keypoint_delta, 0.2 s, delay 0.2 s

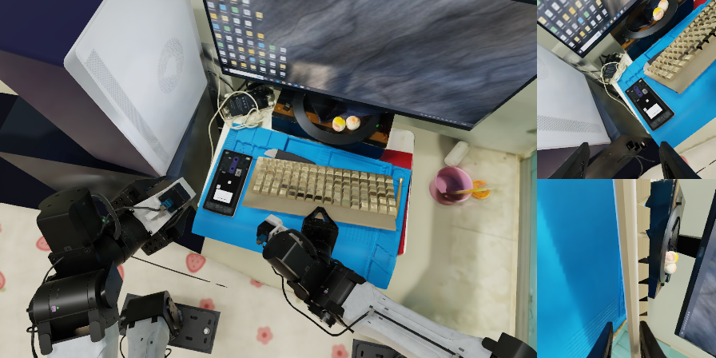R 106 710 203, 19 53 83, 12 -85 52, 25. L -166 572 199, 40 55 73, 60 45 -66, 64. Camera 807, 0 93 38, 100 0 0

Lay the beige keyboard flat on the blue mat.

R495556476504432540496471507 L500500500502502497497498503
